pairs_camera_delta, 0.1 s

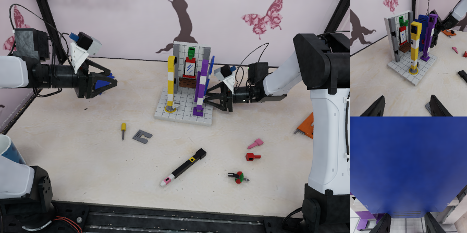R 112 -70 791, -96 3 29, 20 -67 71, 43. L -183 -107 616, 82 -8 57, 49 62 -61, 58. Camera 543, 3 -72 -69

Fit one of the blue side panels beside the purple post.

R: position x=-5 y=-1 z=+1 rotation rx=+0.4 ry=+0.1 rz=+0.0 grip=-43 | L: position x=+0 y=+0 z=+0 rotation rx=+0.1 ry=+0.1 rz=+0.0 grip=+1
